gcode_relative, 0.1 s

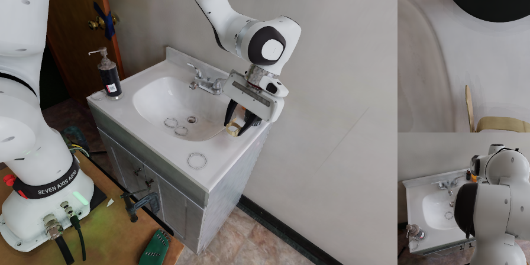R 449 -263 51, -40 8 -91, -21 -98 0, 56. Camera -39 -440 534, 58 38 -72, 59 -80 6

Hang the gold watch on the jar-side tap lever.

G91 G1 X0.1 Y0.1 Z0.3 A0.0 B0.0 C0.0 S50.5
